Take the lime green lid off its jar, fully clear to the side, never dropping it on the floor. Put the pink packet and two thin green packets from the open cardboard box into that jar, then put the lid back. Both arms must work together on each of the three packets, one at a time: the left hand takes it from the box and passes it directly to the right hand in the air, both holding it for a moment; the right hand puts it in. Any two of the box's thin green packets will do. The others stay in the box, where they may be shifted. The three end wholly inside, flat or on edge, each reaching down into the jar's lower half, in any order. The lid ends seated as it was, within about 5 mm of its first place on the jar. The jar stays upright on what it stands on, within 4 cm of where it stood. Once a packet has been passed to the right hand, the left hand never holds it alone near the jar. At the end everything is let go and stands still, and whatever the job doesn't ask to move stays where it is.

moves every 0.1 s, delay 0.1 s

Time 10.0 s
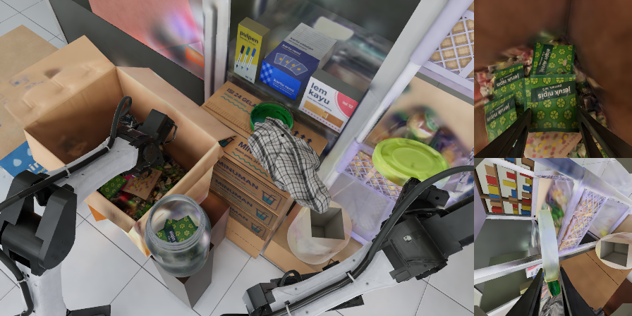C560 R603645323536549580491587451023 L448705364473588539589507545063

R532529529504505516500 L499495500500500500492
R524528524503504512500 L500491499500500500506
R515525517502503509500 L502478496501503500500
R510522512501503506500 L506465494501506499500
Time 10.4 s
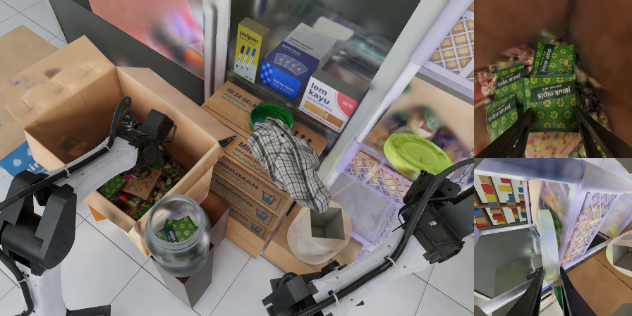C560 R614653332533549581479587455023 L447705364473588538589508545061

R506516508501502505500 L514445490503515499500
R505512507500502504500 L523426490506524497500
R505506506 L532411489509534496500
R504504505 L541406486509542497500
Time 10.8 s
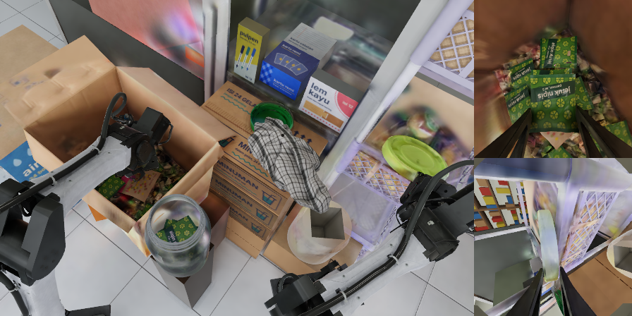C560 R615658333533550580476586456023 L447696357475590536594513532062

R504504505501501502528 L545409484509548498500
R504504505501501502528 L546414482509550498500
R503504504500501502515 L547419481509551499500
R503503504 L549420480511552499500
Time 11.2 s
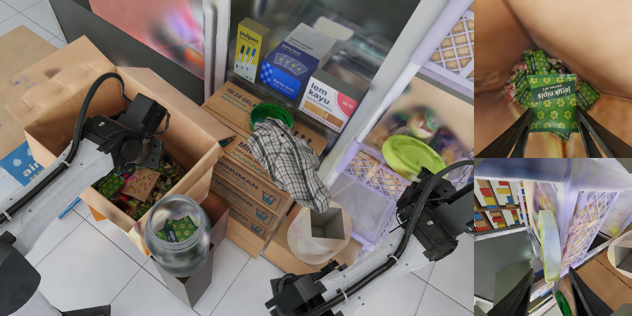C560 R615658333533550580475587456050 L458673352495589545599511490062

R501501500 L553424478513552498500
R498499495 L555426476514552498500
R486493490501496499500 L558429472516552498500
R476487487502491498500 L560432471518552497500
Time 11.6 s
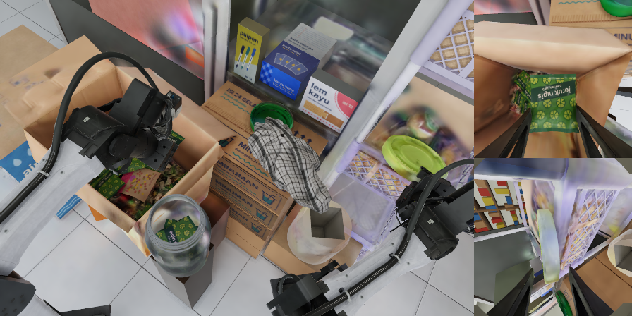C560 R615659333532552580472585456050 L471656347518586548582514445062

R458474492505480493500 L561438467518551498500
R445463500508470488500 L561441465518551498500
R433452509511460483500 L561447464519550498500
R427449512514454482500 L560454464519550498500
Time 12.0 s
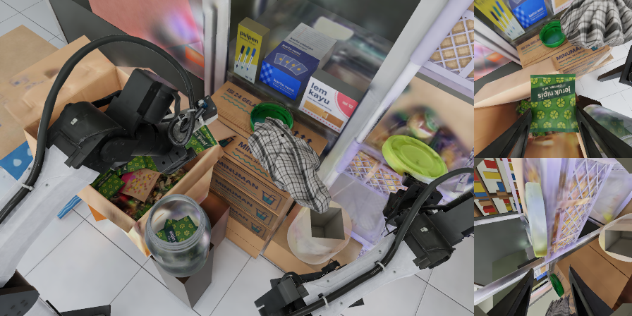C560 R602657330518552584478585452050 L488639338542578547547525416062

R423450511515451482500 L554461464517545497500
R423451508517450482500 L548462465517542496500
R426453503518451484500 L537469470513532496500
R429456499518451486500 L528474475511525496500
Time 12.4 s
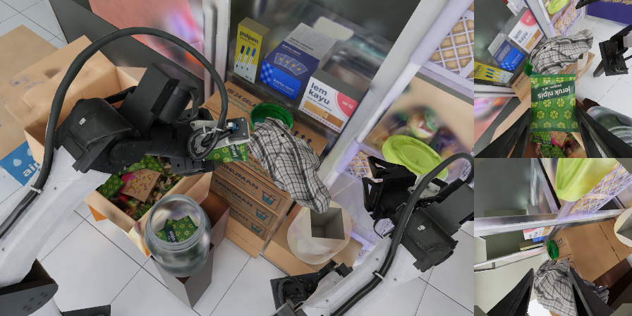C560 R578646332481543588511590459050 L503630330560572536510538408062

R433458495519452488500 L518480482507516496500
R436459492520453490500 L512484486504511496500
R439460488520453491500 L508486488503507496500
R441461485520454492500 L507486489502506496500
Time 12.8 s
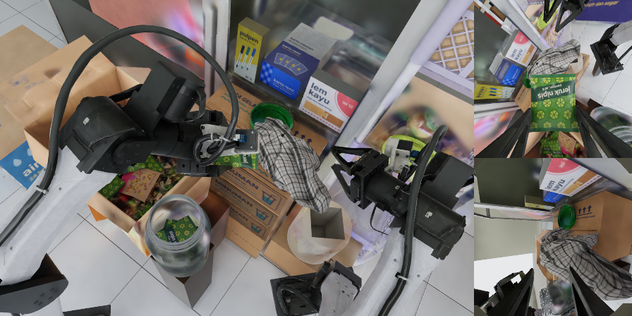C560 R557636331442536573535592482050 L507627327565570531497543410062

R444461484522454494500 L507487490502505496500
R446463482522455497500 L507487490502504496500
R453466483521459500500 L506489491501503496500
R459468484520463503500 L503490494501502497500
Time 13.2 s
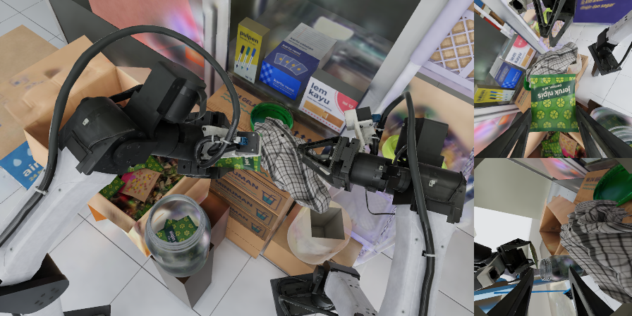C560 R538628327414532541540590514050 L508626326566569529495543410062

R471473486518473505500 L501492498501501497500
R480476488515480506500 L500494499
R489480490511488506500
R493481492510492505500
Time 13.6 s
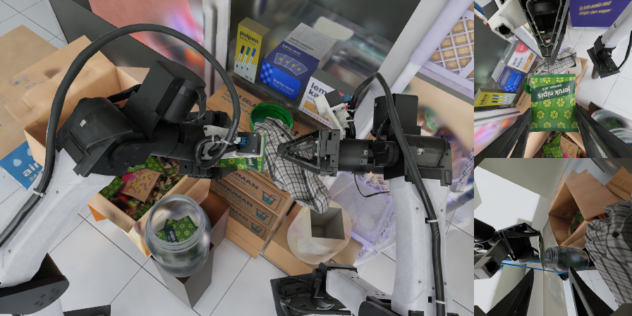C560 R530624325406527519532589532050 L509624325569567529494544410062

R496484493508495504500
R497486494506497503500
R498486495506497503500
R498486495505497503500
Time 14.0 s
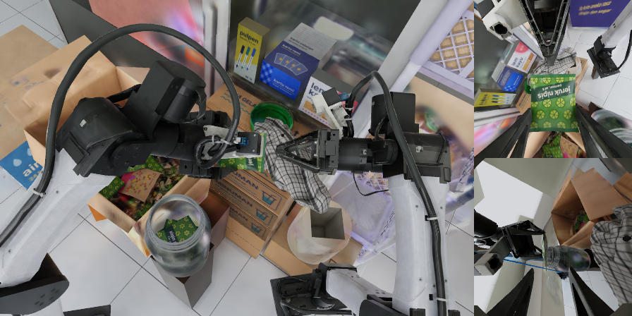C560 R529623324405526517530588536050 L509624325569567529494544410062

R498489496505498503500
R499494497502498502500
R499498498
hold
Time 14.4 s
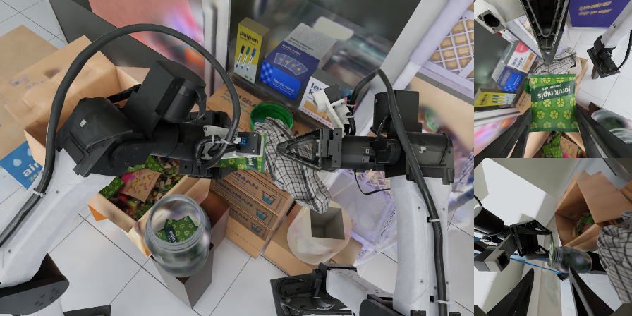C560 R528620323404523515527587540050 L509624325569567529494544410062

hold
hold
hold
hold
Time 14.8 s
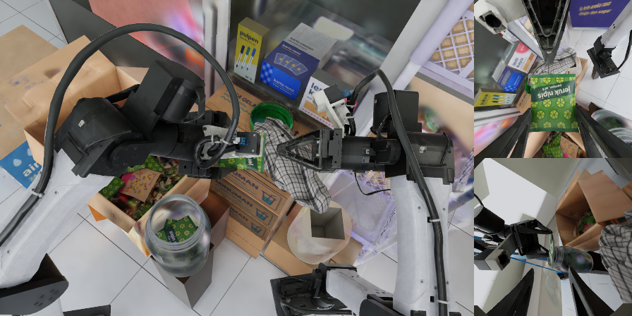C560 R528620323404522515526587541050 L509624325569567529494545411062

L500502501
L500503501
L500503501
R498501502501499500500
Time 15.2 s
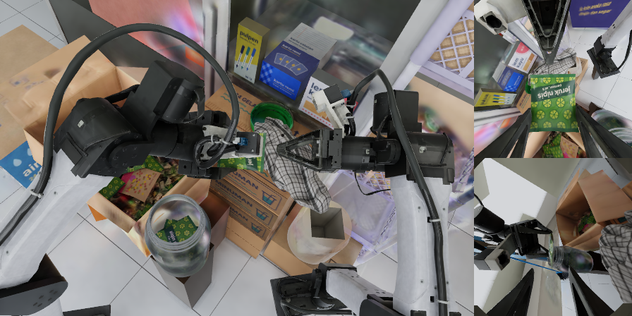C560 R528620323404522515526587541050 L509624325569567529494544411062

R495502504
R489504506501497500500
R484509505497497500500
R481515504493498499500
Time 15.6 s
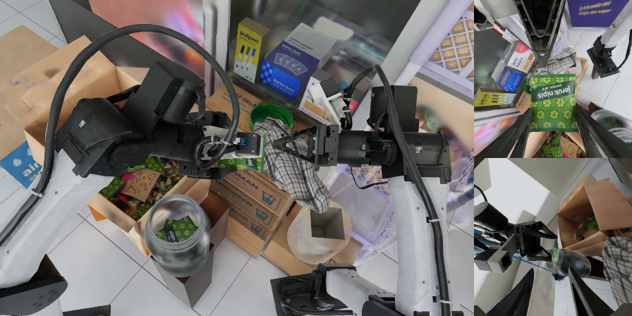C560 R525618325403520512524583551050 L509624325569567529494544411062

R482517503490501498500
R487516503488503498500
R492516503487505498500
R497514504489505498500
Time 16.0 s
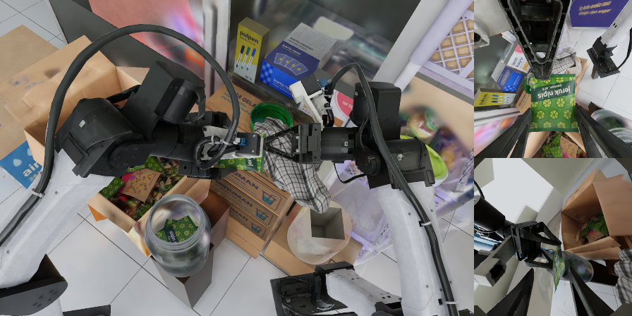C560 R519619325402519508521582553050 L509624325569567529494544410062

R499513504490505498500
R501512504493504498494
R501512503494503498494
R501511502495503498488
